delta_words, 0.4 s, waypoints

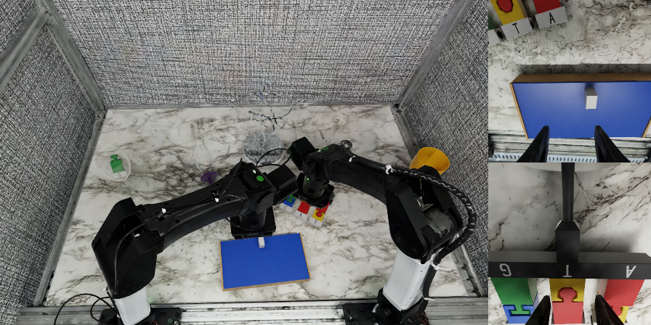R 194 808 415, 6 99 10, 88 0 -48, 42. L 18 729 281, 0 100 -1, 99 0 11, 42. Camera 844, 0 82 57, 100 0 0

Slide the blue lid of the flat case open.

R right 17 up 51 near 6 tipaway 1 ccw 5 tipleft 1 open 1 L right 29 down 18 away 1 tipaway 0 open 1
